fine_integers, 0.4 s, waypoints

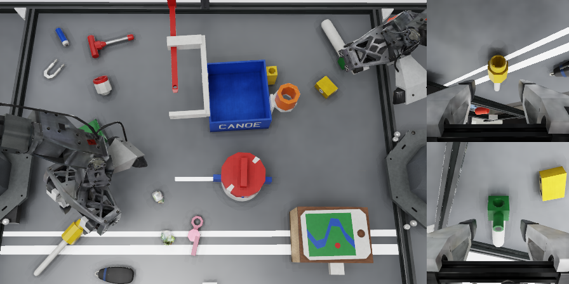R 258 -324 69, 29 12 -95, -39 92 0, 54. L -86 256 54, -42 37 -83, -66 -75 -1, 52. Camera -158 -16 821, 29 1 -96, 0 -100 -1
25785,-32390,6921,-5663,27697,859,5439,-8608,25594,5411,-26356,9877,8077,5202

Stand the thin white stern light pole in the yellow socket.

25784,-32388,6921,-5661,27698,861,5564,-10714,27429,1767,-26295,9976,8098,5232
